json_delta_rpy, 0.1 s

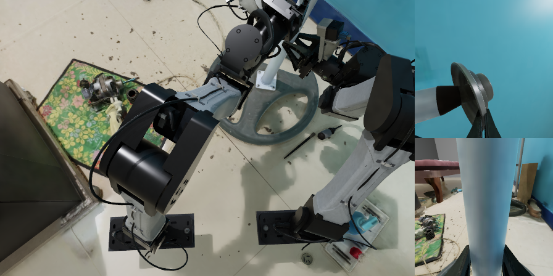R 461 -183 303, 69 73 2, 73 -69 -1, 35. L 432 -148 500, 64 -66 39, -26 29 92, 5. Camera 52 53 846, 27 -2 -96, -4 -100 1

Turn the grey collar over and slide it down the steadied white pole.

{"right": {"grip": 0.31}, "left": {"position": {"x": -0.2, "y": 0.1, "z": -2.4}, "grip": 0.00}}
